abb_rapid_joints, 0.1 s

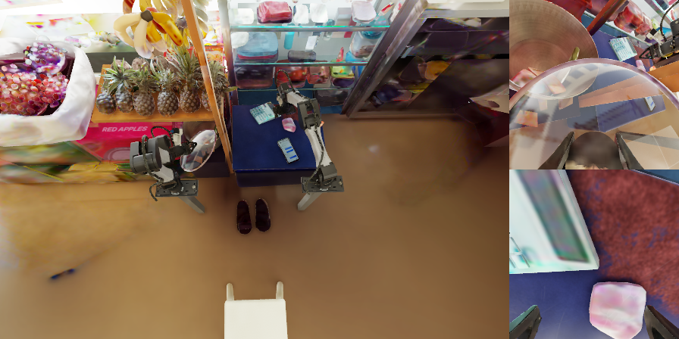R joints 16 166 129 -47 -2 0, 512 -218 124, 9 7 -99, 28 -96 -4, 93. L joints 12 84 5 28 43 -6, 243 304 283, 59 -57 -57, -18 -78 59, 40. Camera -338 -14 1498, 33 -1 -94, -3 -100 0
T_ROB_R: MoveAbsJ [15.8,166.1,129.0,-46.7,-2.0,-0.2], vmax, fine, tool0;
T_ROB_R: g_MoveTo 92.8;
T_ROB_L: MoveAbsJ [12.3,84.0,5.4,27.6,43.0,-6.0], vmax, fine, tool0;
T_ROB_L: g_MoveTo 40.0;

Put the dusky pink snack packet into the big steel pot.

T_ROB_R: MoveAbsJ [14.1,168.2,132.5,-53.7,-0.8,1.0], vmax, fine, tool0;
T_ROB_R: g_MoveTo 93.2;
T_ROB_L: g_MoveTo 0.0;
